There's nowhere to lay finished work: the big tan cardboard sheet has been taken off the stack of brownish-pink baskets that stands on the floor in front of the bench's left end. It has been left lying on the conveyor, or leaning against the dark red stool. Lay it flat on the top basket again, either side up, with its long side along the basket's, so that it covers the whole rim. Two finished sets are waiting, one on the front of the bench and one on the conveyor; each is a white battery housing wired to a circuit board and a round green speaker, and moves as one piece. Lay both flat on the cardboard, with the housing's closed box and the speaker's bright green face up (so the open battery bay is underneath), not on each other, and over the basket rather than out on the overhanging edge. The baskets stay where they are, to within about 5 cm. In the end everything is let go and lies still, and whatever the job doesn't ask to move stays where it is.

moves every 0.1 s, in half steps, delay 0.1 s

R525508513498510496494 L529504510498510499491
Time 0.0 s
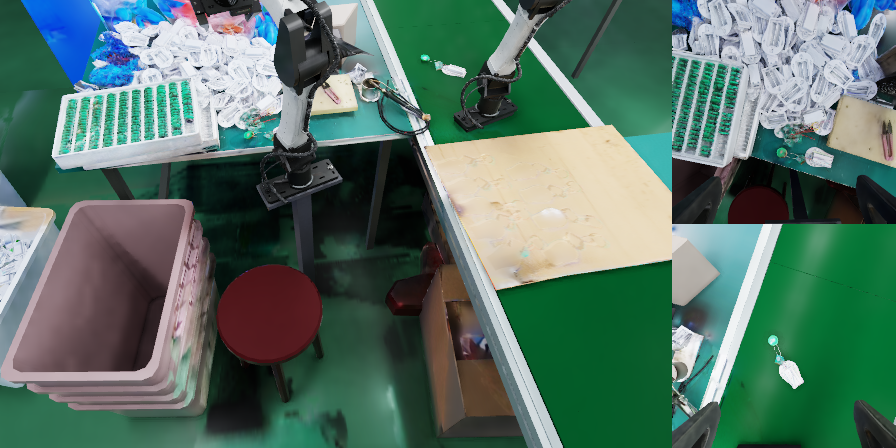C554 R593630571477588542588500548094 L438629487479587544590499545094

R551516524496522495494 L558510521498520499491
R568522534495530492500 L575512526497526498495
R577528535493534491494 L581512520497526498491
R581530537493534489494 L582504514500524500491
R582528535495534490500 L581506509500524500495
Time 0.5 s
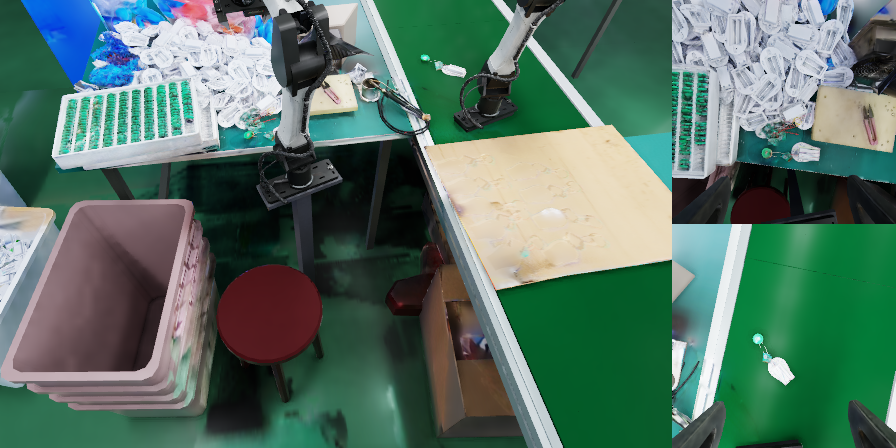C554 R603633575485590542594499535085 L450631492488589544596498529080

R585528530495536490493 L582506503499524502491
R590528526493536489493 L579506501499524502491
R587526522492536490500 L575506499499522502495
R589528518492538490493 L574508493499522502491
R592526513492538490493 L574508489499522502491
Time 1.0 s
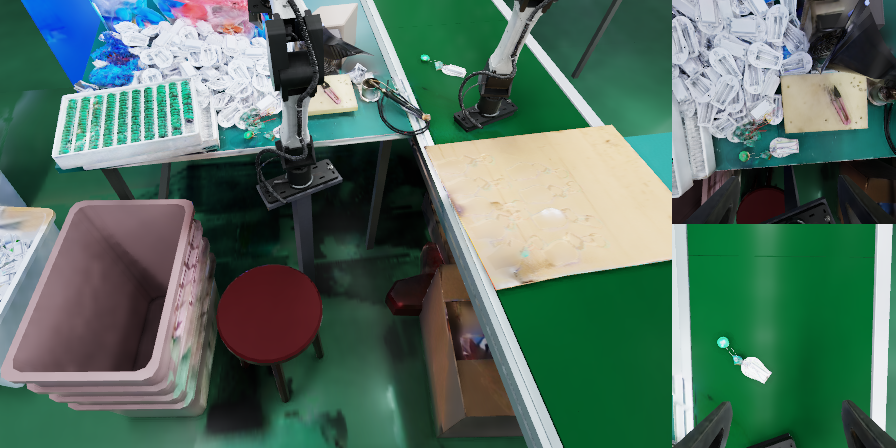C554 R619638580499592539599495515075 L468634494498590544600498508067

R593526509493538491500 L574508486499522502495
R594528503492538490494 L570506481499522502490
R594530498492538490494 L567506477499522502490
R594530495490538489500 L567508475499524502495
R595530489489538491493 L566510472499524502491
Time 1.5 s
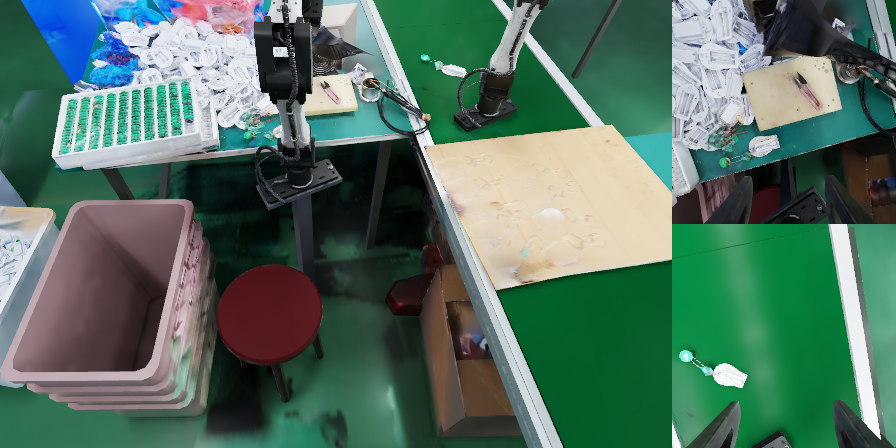C554 R636643580511594533599491493065 L484637492507591541599498487051

R595530485489538491493 L562512470499524502491
R597530479489538491500 L561510471501522503495
R595530473489538491494 L561512480501522503492
R593532469488536493494 L563514489503522502492
R591532466486536492500 L561516495504522500500
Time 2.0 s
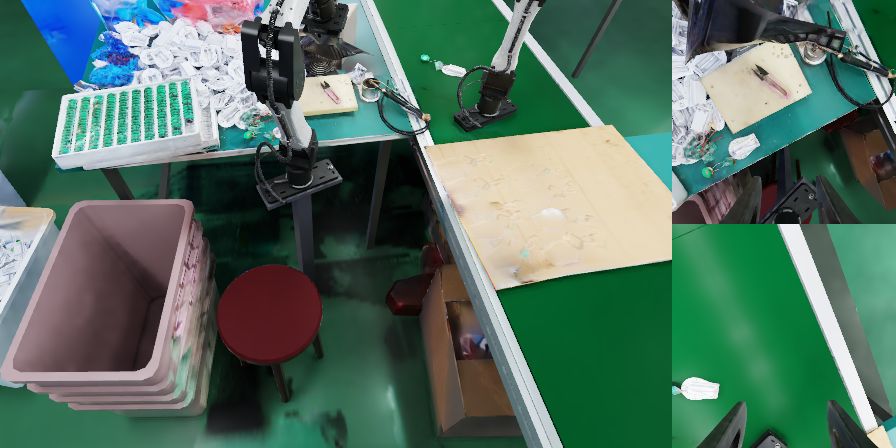C554 R654647577521595524595487472055 L499640487514592535594498467037

R564524475490528494500 L541510501504514500500
R562524470490528494493 L544510508507512500493
R566524463489530496493 L555516514507516500493
R583530452487536495500 L570528516504522500500
R565526462487528495500 L551522519503514499500
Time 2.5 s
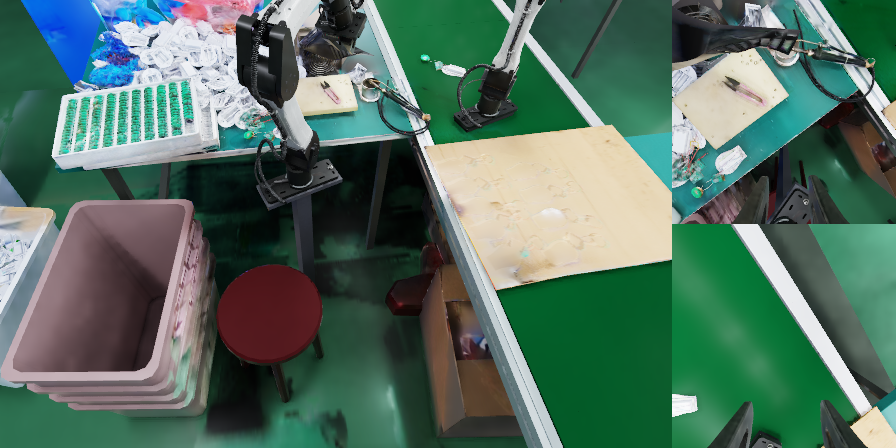C554 R667651571526595515588483456047 L510643485520592534588499452028

R560526459487528495494 L552522517504514500492
R561526453487528495494 L560522513505516499492
R573530441486534496500 L575528507505522499500
R561526448486530496500 L557524511505516499500
R557526448486528496493 L556522508505514499493
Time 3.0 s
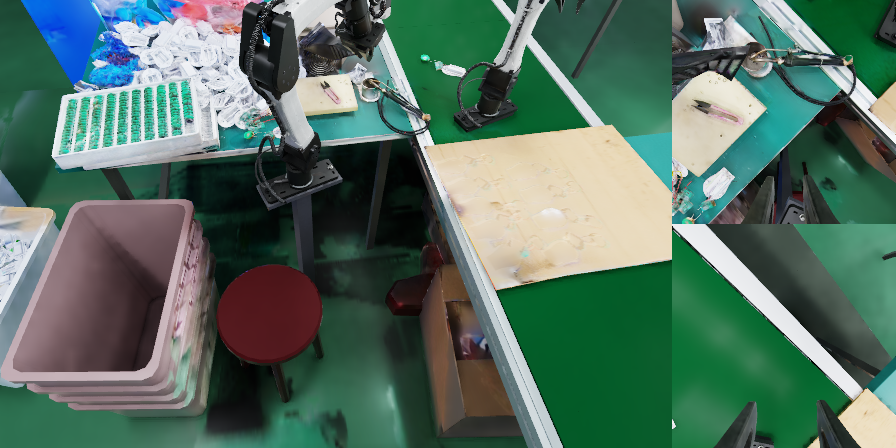C554 R680656562529595505579479443042 L522649486524592530580499440021

R554526444486530496493 L562522502507516497493
R563530430486534496500 L575528496504522498500
R552526440486530496500 L557526499504516498500
R547526437485528498494 L557526499504514498494
R546526434485528498494 L561526492505516496494
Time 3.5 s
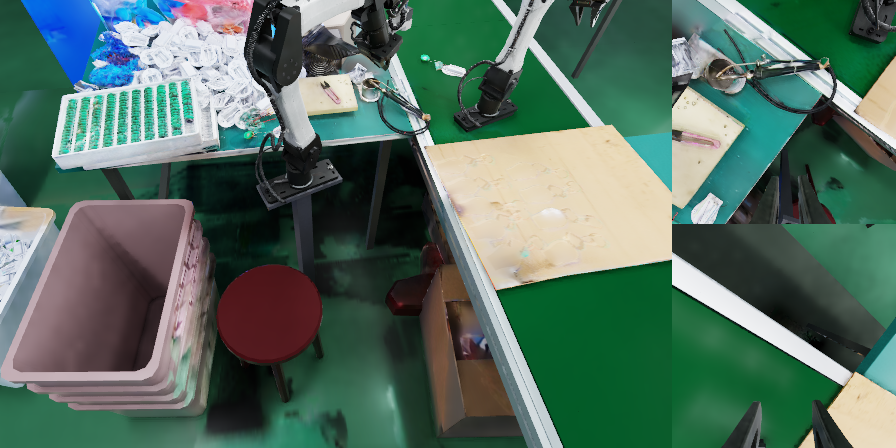C554 R690660552530595495569474432034 L533654484528592528572499430012

R553530422484532500500 L573530483504522498500
R543526432484528500500 L558526488504516498500
R538528432484528500493 L556528492504514498494
R534526427484528500493 L561530492504516498494
R540530414484532500500 L570536488504518498500
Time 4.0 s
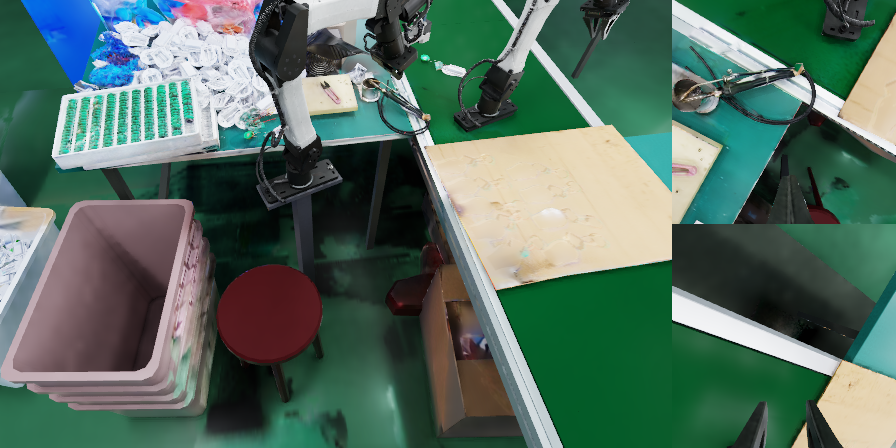C554 R698663541529595485558471424026 L544659481533591525562499422000

R534526425484528500500 L556530492504514498500
R529526424483528501494 L556532496504514498500
R526526422483528501494 L560534501505514496500
R526530410482532503500 L570542500503518495500
R519524421485528502500 L557536499502516497500
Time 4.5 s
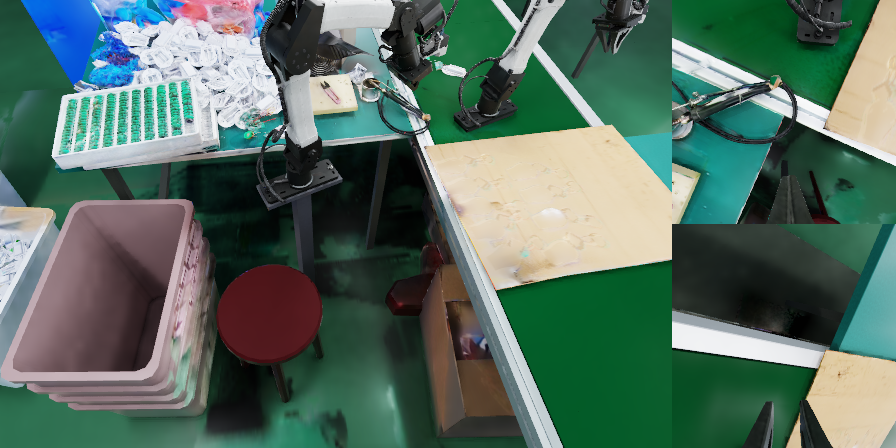C554 R704667528525594476545466417019 L555666479535591522555499416000

R515524420485528502493 L557536502505516496500
R512526418484528504493 L563540500503518495500
R514530403481532505500 L573550499503520495500
R509526419484526504500 L559542498502518497500
R504526419483526506500 L559540495501518494500
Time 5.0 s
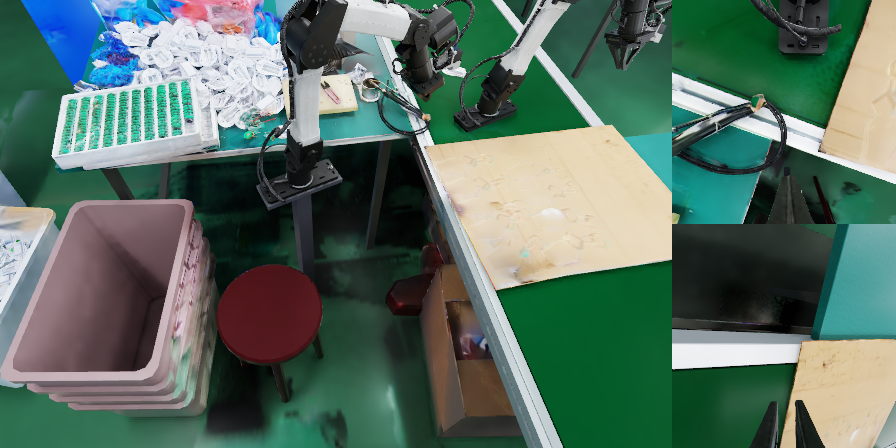C554 R708671513519592467531462413012 L564675479536591520548500412000

R501524417483526506500 L562538493502520492500
R502528403483530506500 L573548490502522492500
R498524417483526506500 L560542489501520494500
R493528419484526507487 L559546491501518491500
R490534419484524507487 L561544492502518489500
